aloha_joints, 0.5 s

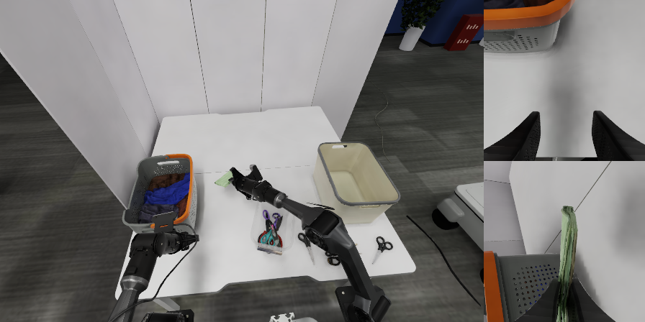R joints 39 134 -108 2 10 82, 521 91 157, 67 53 -52, -35 -39 -85, 6. L joints -7 57 -45 -4 58 -9, 223 279 216, 40 -7 -91, 6 -99 11, 41. Camera -94 70 936, 69 -3 -73, -7 -100 -3
[-0.116, 0.994, -0.778, -0.068, 1.010, -0.155, 0.41, 0.678, 2.336, -1.878, 0.039, 0.174, 1.429, 0.06]

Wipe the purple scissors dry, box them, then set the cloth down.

[0.161, 0.721, -0.606, -0.064, 0.979, 0.040, 0.42, 0.728, 2.586, -2.222, -0.013, 0.351, 1.573, 0.00]
